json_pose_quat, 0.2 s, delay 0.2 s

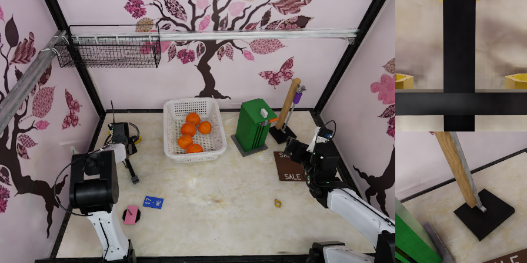R 373 -311 197, 94 -10 -31, -20 -93 -30, 94. L 459 401 62, 57 31 -76, 48 -88 0, 47. Camera -139 77 873, 65 -1 -76, -2 -100 -1
{"right": {"position": [0.373, -0.311, 0.197], "rotation": [0.061, -0.792, 0.172, -0.582], "gripper": 0.094}, "left": {"position": [0.459, 0.401, 0.062], "rotation": [0.084, -0.909, -0.231, -0.335], "gripper": 0.047}}

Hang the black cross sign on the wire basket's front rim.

{"right": {"gripper": 0.093}, "left": {"position": [0.458, 0.401, 0.061], "rotation": [0.085, -0.910, -0.232, -0.333], "gripper": 0.042}}
